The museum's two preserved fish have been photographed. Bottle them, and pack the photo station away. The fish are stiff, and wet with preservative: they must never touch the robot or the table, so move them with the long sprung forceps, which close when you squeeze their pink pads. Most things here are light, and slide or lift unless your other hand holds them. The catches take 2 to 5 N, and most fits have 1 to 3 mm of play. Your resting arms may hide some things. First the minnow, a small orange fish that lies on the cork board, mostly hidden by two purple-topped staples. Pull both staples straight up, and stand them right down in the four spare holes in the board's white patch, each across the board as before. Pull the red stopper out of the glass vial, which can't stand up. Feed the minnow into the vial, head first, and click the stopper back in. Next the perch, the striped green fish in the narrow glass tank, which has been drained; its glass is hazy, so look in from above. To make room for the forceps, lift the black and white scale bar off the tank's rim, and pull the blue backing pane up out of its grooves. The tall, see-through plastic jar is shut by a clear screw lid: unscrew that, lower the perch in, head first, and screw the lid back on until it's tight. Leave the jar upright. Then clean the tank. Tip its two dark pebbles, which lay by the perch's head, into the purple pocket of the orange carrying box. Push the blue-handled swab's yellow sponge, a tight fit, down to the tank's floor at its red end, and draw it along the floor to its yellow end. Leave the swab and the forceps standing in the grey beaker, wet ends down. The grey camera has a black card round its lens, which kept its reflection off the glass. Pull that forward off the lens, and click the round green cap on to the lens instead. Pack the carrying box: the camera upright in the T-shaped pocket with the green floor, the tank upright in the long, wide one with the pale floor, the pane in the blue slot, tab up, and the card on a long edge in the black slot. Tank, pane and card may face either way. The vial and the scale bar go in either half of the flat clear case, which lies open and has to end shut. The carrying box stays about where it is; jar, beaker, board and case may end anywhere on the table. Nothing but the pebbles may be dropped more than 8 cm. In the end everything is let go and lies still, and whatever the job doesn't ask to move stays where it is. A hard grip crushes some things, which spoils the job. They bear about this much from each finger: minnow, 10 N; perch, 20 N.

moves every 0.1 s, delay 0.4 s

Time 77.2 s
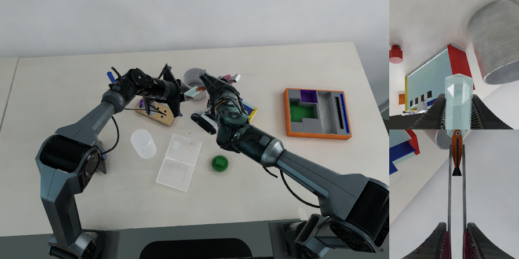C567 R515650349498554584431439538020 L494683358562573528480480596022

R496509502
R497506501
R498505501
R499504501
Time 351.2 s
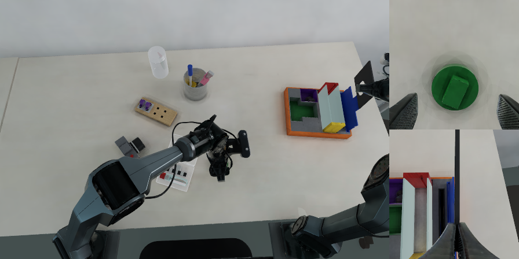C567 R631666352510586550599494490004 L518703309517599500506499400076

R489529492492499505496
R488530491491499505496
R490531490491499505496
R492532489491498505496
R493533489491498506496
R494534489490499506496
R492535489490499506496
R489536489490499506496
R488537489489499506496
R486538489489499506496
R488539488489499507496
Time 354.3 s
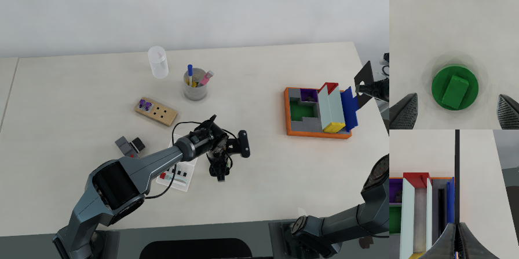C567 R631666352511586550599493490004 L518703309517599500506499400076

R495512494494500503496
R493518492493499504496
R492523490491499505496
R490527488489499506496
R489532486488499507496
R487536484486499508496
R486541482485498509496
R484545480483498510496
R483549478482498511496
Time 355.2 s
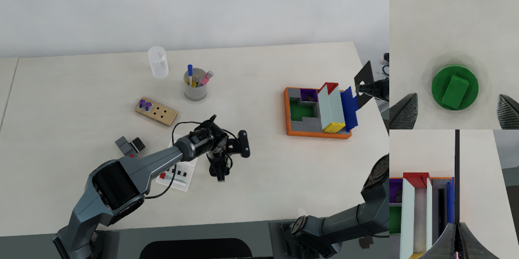C567 R631666352511586550599493490004 L518703309517599500506499400076

R483550478482498511496
R482552477481498511496
R481555476480498512496
R480557474479498512496
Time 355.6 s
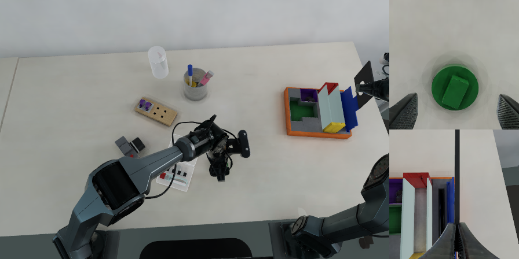C567 R631666352511586550599493490004 L518703309517599500506499400076

R480557474479497512496
R480559474479497512496
R480560475480497512496
R480561475480497512496
R480560475481497512496
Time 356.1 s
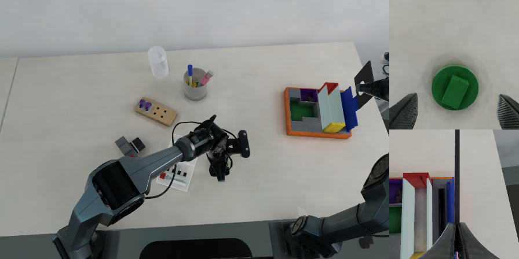C567 R631666353511586549599494490004 L518703309517599500506499400076

R480559475481497512496
R481559475480497512496
R480559475481497512496
R480559475481497512496
R481559475481498512496
R481559475481498512496
R480559475481498512496
R480560474480498512496
R480561472480498512496
R480562471480498512496
R479563470480497513496
R479563470480497513496
R479562471480497513496
R479562471480498513496
R478562471480498513496
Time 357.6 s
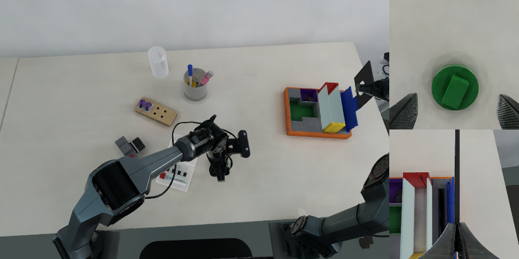C567 R631666352511586549599493490004 L518703309517599500506499400076

R478562471480498513496
R478562471480498513496
R479562471479498513496
R479562472479498513496
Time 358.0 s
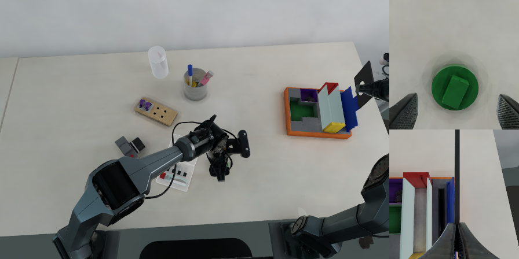C567 R631666352511586550599493490004 L518703309517599500506499400076

R478562472479497513496
R479562471479497513496
R479562471479497513496
R479562471479498513496
R479562471479498513496
R500500500500500500496
hold
R497511497497500502496
R497513496496500502496
R495514496496500502496
R493515496495500503496
R495516494495499503496
R497517493495499503496
R498518493494499503496
R499519493494499503496
R497520493494500504496
R494521493494500504496
R492522492494500504496
R491523492493500504496
R493524491493499504496
R495524490493499504496
R496525490492499505496
R497526489492499505496
R494527489492499505496
R492528490492499505496
R490529489491499505496
R489530489491499505496
R490531488491499505496
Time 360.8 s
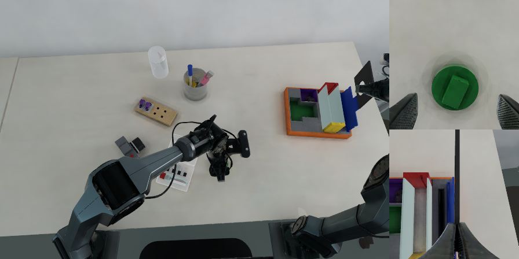C567 R631666352511586550599493490004 L518703309517599500506499400076

R492532487491499506496
R494533487490499506496
R494534487490499506496
R492534486490499506496
R490535487489499506496
R488536486489499506496
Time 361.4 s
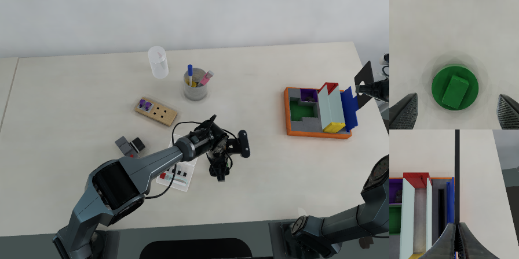C567 R631666352511586551599493490004 L518703309517599500506499400076

R486537486489499507496
R488538485489499507496
R491539484488499507496
R492540484488499507496
R492541484488499508496
R490542484488499508496
R488542484487499508496
R486543483487499508496
R484544483487499508496
R486545482487498508496
R489545482487498508496
R490546481486498509496
R491546482486499509496
R489547481486499509496
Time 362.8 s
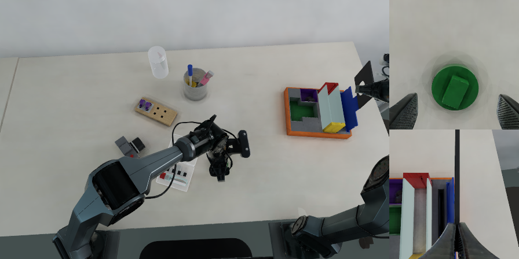C567 R631666352511585551599493490004 L518703309517599500506499400076

R486550481485499509496
R484550481485499509496
R483550481485499509496
R485551480485498509496
